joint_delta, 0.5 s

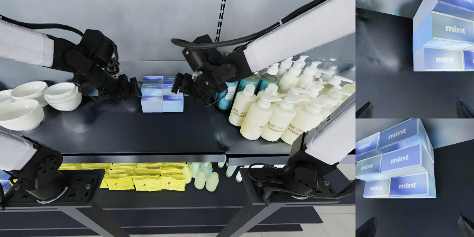R joints 50 86 47 -6 19 52, 294 -40 116, 67 31 -67, 1 -91 -41, 91. L joints -25 71 38 -20 1 -31, 289 173 105, 56 -27 -79, 0 -95 32, 91. Camera -165 3 404, 75 -2 -66, -2 -100 1

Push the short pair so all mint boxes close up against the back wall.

R376292554295423317501 L771346570251631796501
